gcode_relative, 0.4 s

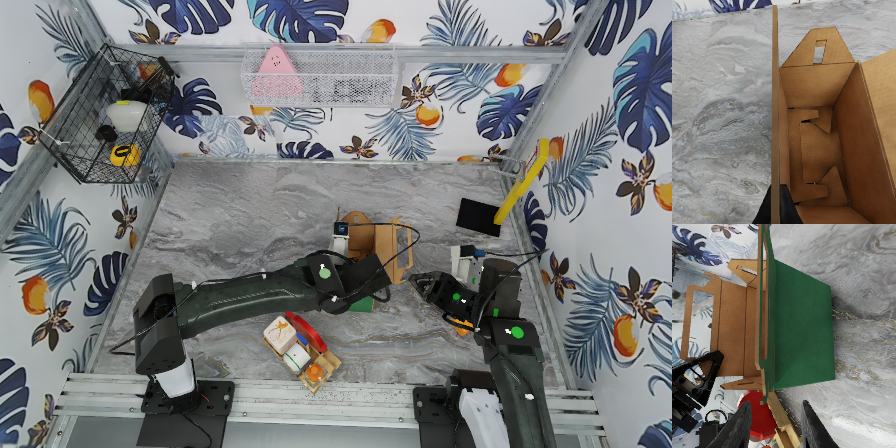R 213 -203 199, 59 63 -50, -2 -61 -79, 35. L 257 -21 192, 72 5 -69, -3 -99 -10, 2. Camera -116 -43 903, 56 3 -83, 3 -100 -1

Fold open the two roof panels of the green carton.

T1 G91 G1 X0.0 Y0.0 Z0.0 A0.0 B0.0 C0.0 S35.8
T2 G91 G1 X-0.3 Y15.2 Z-3.8 A-18.9 B0.8 C-0.1 S0.0
